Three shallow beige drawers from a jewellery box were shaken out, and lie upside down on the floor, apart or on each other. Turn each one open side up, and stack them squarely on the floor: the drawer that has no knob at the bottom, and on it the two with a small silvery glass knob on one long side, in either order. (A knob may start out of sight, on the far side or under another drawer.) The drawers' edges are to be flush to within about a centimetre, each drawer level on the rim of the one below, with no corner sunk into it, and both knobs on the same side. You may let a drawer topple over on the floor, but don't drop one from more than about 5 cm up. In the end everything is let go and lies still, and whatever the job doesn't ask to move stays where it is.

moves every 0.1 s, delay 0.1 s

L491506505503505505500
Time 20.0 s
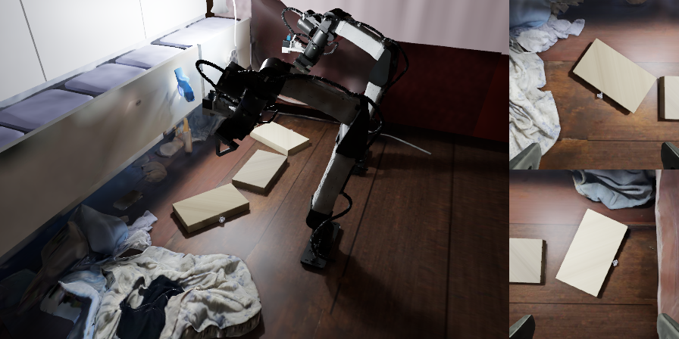C534 R541640612457589519537498593094 L481639479454586520538499592094

L483511511507511509500
L477518515510517514500
L473514517513520520500
L473512518514523524460
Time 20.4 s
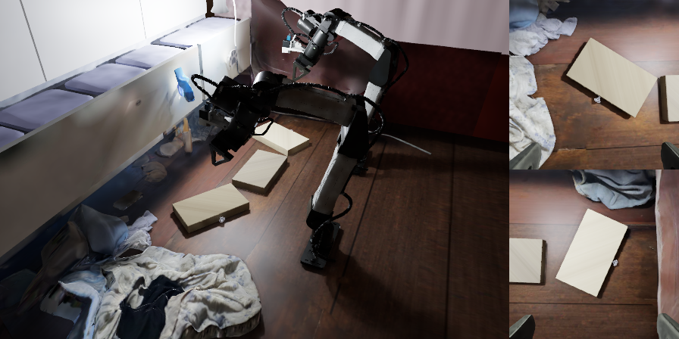C534 R541640612457589519537498593094 L478648480455585527545495589094

L472511519514524527460
L475514518513524527474
L478516516512523527494
L483502514509518523500
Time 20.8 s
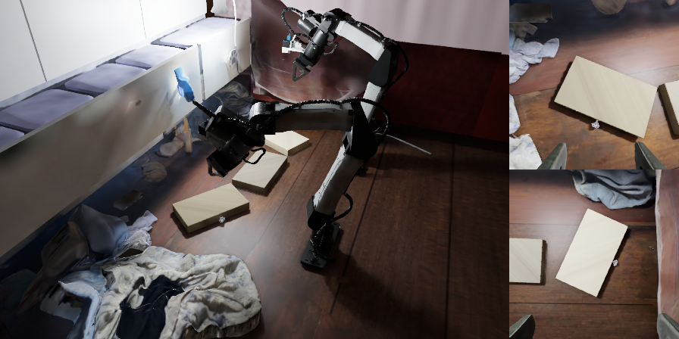C534 R541640612457589519537498593094 L472662482451575545560492580052

L487502511508517522500
L489505509508517522500
L494512506507514518500
L497517505506514516500
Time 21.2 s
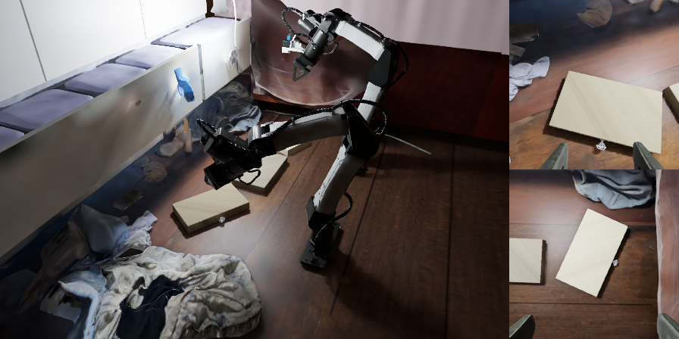C534 R541640612457589519537498593094 L470672483449565557571495570051

L496517506506514517500
L497518504506514515500
L499525503506513514500
L500526502506513514500
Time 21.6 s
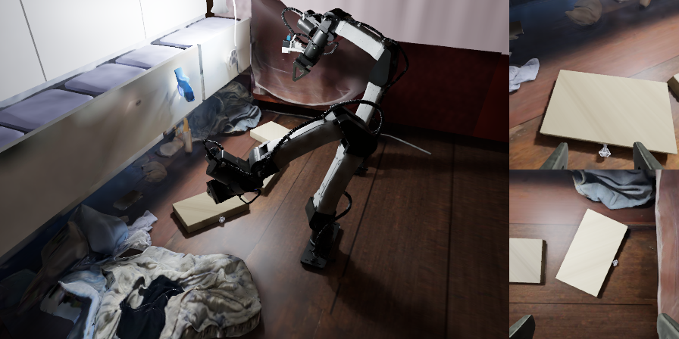C534 R541640612457589519537498593094 L471681483449559563577498564051

L502526502505512513500
L503525501505511512500
L503521501504510511500
L503519500504509510500
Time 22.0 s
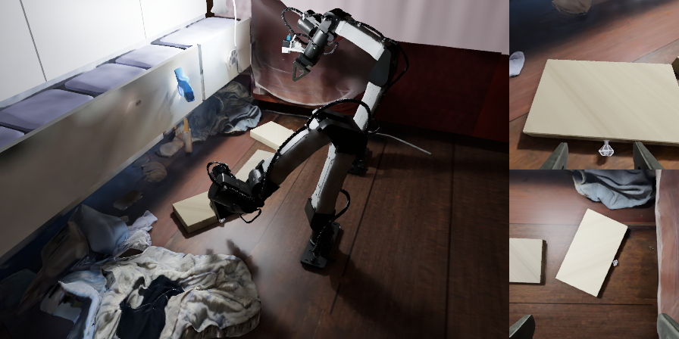C534 R541640612457589519537498593094 L473694482451554569582500558051

L503514501504508509500
L504511501503506506500
L505508502503504504500
L505506502503503502500
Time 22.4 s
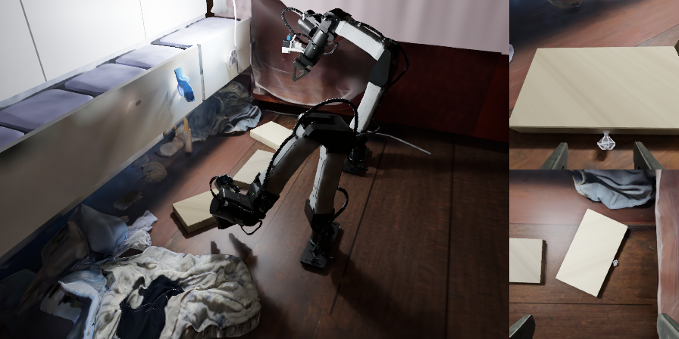C534 R541640612457589519537498593094 L474701481452552571584502555051

L506505502503502500500
L506505501503502499500
L506505501503502499500
L507507501503501498500
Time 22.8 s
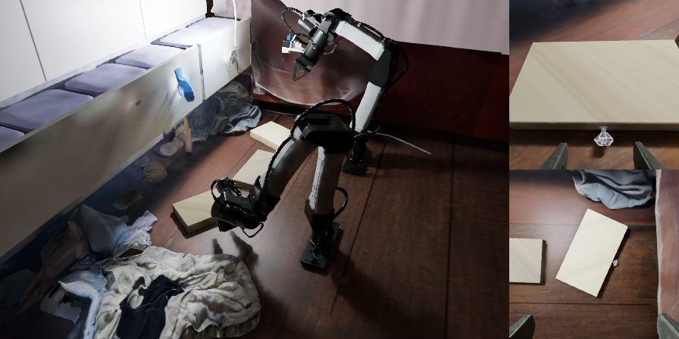C534 R541640612457589519537498593094 L475703481453552571584501555051

L507507502503501498500
L506505502503502499500
L504502501503502500500
L503500501503502500500
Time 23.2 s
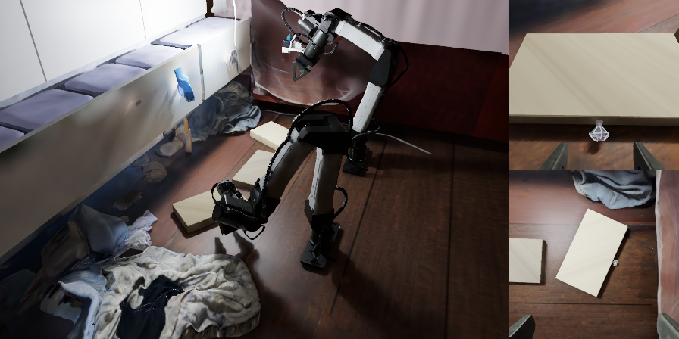C534 R541640612457589519537498593094 L476705481454553571584500555051

L502498502503501501500
L503498502503502501500
L503498502503502500500
L503499503503502500500
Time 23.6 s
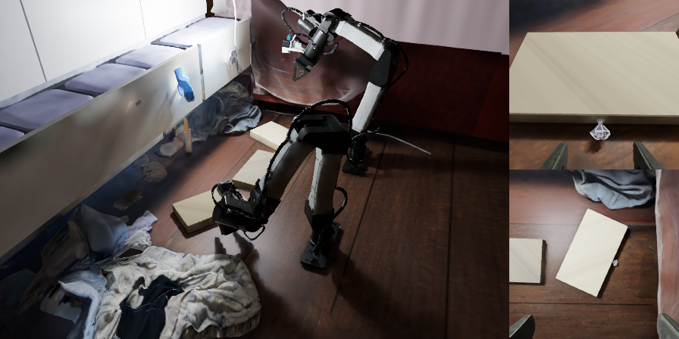C534 R541640612457589519537498593094 L476705481453553571584500555051

L503498503503502500500
L503498502503502500500
L503498502503502500500
L503498503503502500500
L503498503503502500500
L503498503503502500500
L503498503503502500500
L501506505503501500500
L499512508503501500500
L497516509
L495513509
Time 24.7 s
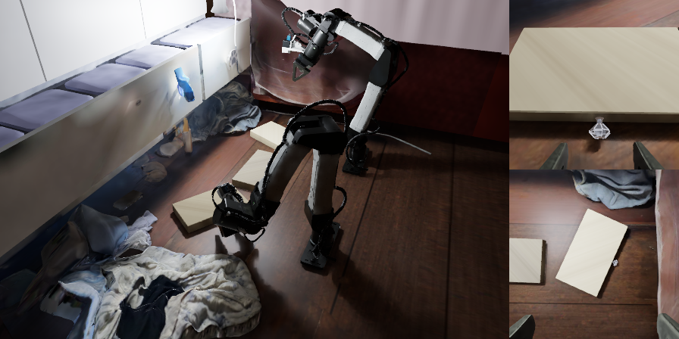C534 R541640612457589519537498593094 L476708481454553571584499555051

L494505507
L494503507
L494503507
L495505508
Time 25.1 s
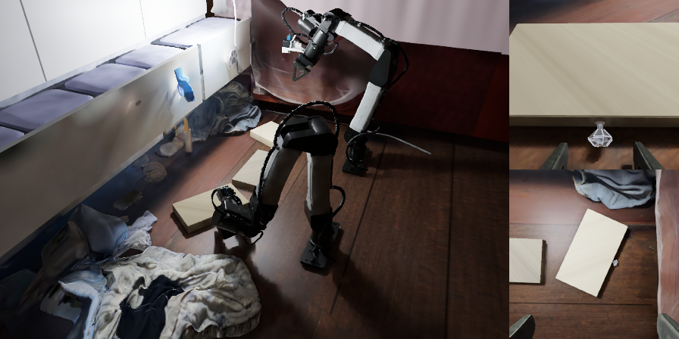C534 R541640612457589519537498593094 L475711483454552572584500554051

L496506508
L495506507
L496506506
L496504504
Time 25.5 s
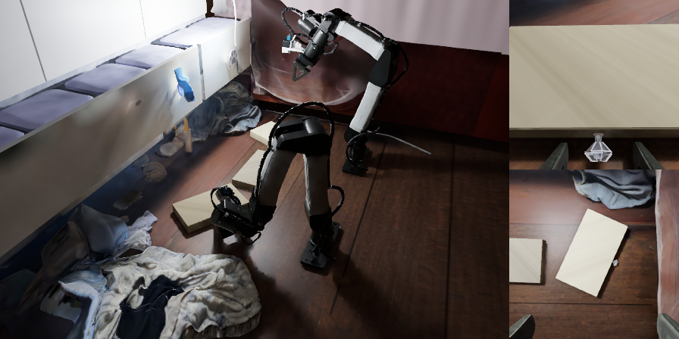C534 R541640612457589519537498593094 L474712485454551573585500553051

L498503502
L499502501
L499503501
L500503501
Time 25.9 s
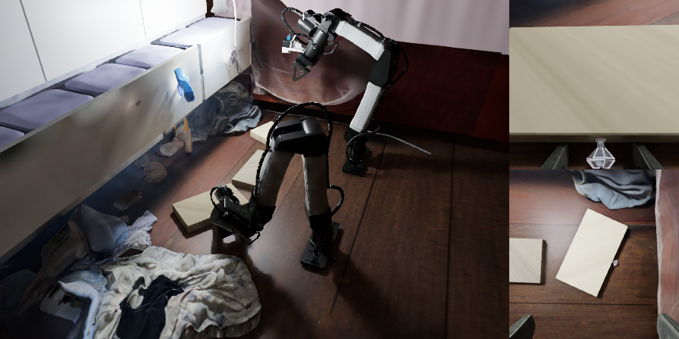C534 R541640612457589519537498593094 L473712486454550573584500554051

L500503501
L500503501
L500503501
L500503501
L500503501
L500503501
L501502501
hold
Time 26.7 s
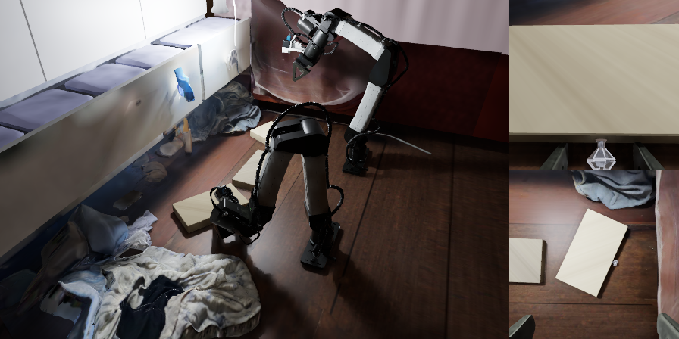C534 R541640612457589519537498593094 L473713486454551572584500554051

hold
hold
hold
L500500501500500500460
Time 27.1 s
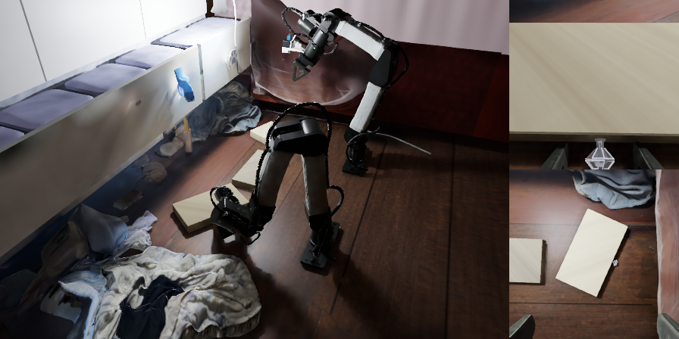C534 R541640612457589519537498593094 L473713486454551572584499555051

L500500501500500500460
L499500500500500500467
L500500500500500500481
L500500500500500500482
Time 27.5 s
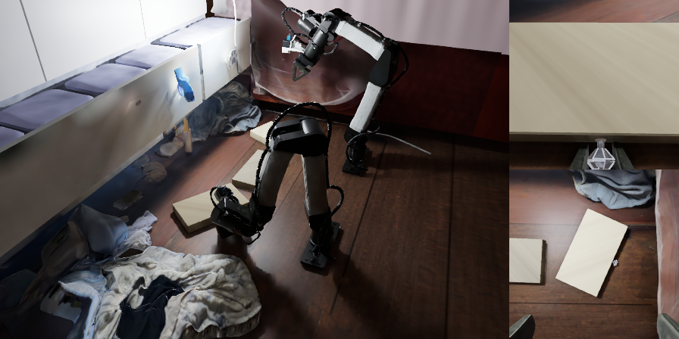C534 R541640612457589519537498593094 L473713486454551572584499555019

L500500500500501500482
L505494500500500496490
L510487501500500492490
L514475502499499490490
L515464502498498491490
L516464504497497488490
